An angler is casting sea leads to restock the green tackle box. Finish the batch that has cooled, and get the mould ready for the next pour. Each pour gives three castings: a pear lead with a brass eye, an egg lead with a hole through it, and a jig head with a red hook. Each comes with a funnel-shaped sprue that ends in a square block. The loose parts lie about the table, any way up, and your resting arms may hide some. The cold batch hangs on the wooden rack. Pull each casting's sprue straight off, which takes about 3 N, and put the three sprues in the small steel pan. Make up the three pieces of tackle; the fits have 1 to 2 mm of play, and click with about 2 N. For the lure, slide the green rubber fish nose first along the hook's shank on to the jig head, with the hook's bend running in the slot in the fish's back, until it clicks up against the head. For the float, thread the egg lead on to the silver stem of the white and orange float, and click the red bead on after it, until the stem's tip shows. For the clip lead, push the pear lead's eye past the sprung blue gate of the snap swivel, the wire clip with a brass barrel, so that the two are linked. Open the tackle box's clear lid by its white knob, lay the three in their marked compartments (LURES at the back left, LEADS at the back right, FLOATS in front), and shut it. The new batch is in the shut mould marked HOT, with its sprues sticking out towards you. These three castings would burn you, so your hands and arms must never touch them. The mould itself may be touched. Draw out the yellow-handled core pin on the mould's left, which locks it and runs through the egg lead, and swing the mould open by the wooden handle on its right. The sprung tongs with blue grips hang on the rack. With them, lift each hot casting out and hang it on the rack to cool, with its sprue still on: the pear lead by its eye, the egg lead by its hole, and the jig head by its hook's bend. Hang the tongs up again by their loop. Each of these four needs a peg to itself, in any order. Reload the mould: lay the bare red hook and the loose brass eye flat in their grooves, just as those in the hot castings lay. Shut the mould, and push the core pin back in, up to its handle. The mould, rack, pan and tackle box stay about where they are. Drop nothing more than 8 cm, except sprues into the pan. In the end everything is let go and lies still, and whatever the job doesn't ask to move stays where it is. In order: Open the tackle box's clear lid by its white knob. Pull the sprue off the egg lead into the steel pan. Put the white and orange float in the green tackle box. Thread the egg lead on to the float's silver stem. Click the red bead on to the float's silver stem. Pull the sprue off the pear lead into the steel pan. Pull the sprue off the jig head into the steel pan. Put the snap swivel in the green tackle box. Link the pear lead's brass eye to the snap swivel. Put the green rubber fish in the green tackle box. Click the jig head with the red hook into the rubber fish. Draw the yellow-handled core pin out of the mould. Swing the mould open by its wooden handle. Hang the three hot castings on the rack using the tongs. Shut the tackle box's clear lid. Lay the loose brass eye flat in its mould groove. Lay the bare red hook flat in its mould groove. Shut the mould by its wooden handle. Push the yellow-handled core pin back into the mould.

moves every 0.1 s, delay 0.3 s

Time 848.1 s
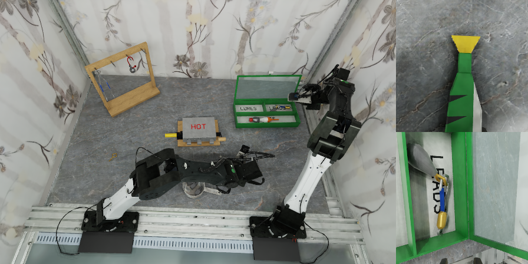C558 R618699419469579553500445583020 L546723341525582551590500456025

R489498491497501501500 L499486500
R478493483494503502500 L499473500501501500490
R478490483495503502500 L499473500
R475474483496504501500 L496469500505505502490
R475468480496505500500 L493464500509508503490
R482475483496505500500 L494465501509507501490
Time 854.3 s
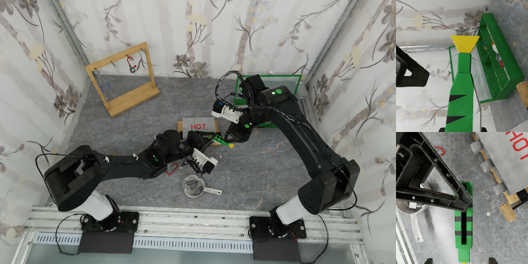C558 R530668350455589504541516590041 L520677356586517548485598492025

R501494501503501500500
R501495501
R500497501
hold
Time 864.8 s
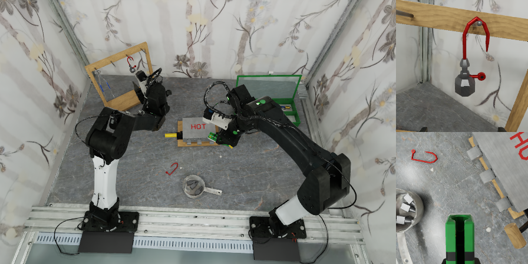C558 R523679352456590507542513590017 L441676424441498581580487558052

hold
hold
L494499509
L488499517501501499500
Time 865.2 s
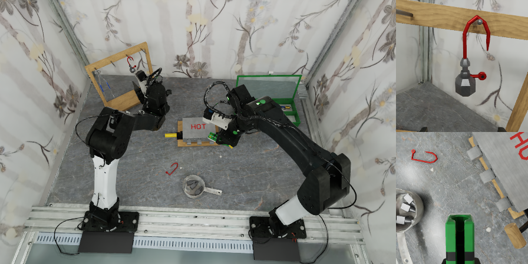C558 R523679352456590507542513590017 L441675425441499581580487559052

L490500516
L490503517
L495505517500503499500
L496504518500503498500
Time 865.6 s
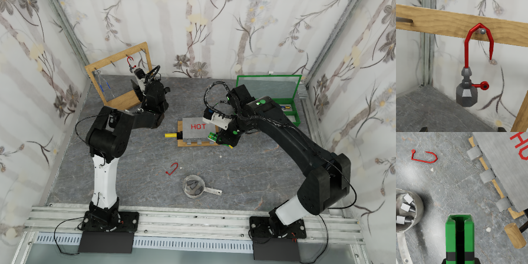C558 R523679352456590507542513590017 L438674427439498579579487560052

L497504513500503498500
L498504511500503498500
L499504510500503498500
L499504511501503498500
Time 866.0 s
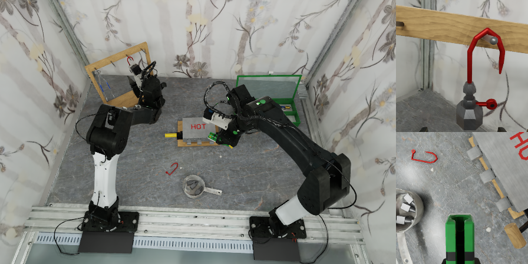C558 R523679352456590507542513590017 L434674432439498579578487561052

L498504510501503498500
L498504510501503498500
L499503510501503498500
L500502509501503498500
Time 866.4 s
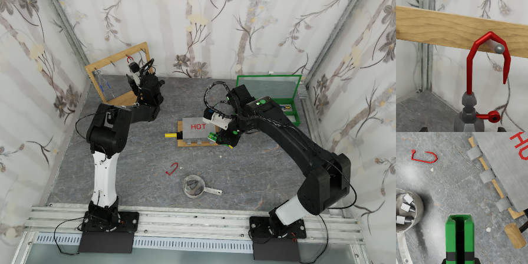C558 R523679352456590507542513590017 L433674435439498579579486560052

L501503507500503498500
L502503504500503498500
L503504503
L504503503
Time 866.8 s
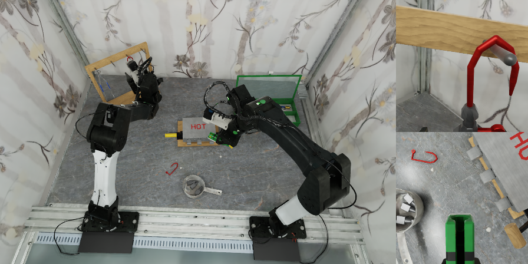C558 R523679352456590507542513590017 L431674437439498579579486560052

L504502502
L504502502
L503502502
L502502501
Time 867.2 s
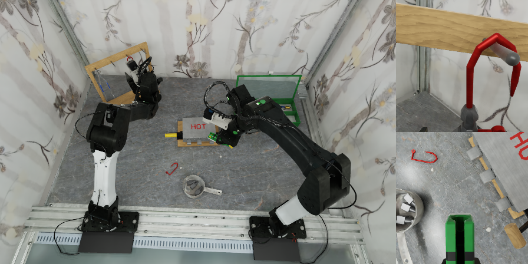C558 R523679352456590507542513590017 L431675437440499580579486560052

L502501501
hold
L501501500500500501460
L500501500500500501460
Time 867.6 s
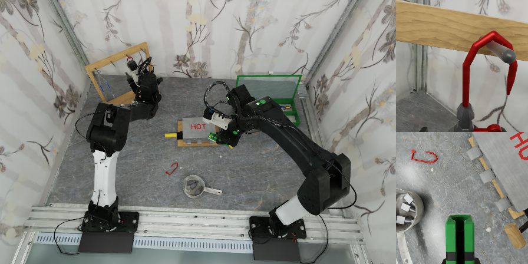C558 R523679352456590507542513590017 L432675438441499581580484558052

L500500500500500501467
L500499500500500500479
L500500500500500500479
L500500500500500500479
